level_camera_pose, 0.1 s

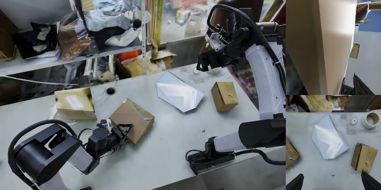R 262 486 475, -15 89 44, 95 2 30, 92. L -66 759 310, 66 40 63, 29 -92 28, 68. Camera 798, 0 83 56, 100 0 0
R566621369485589544595502530092 L483690328566540563529408528068

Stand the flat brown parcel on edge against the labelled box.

L483690328566540563529408528062
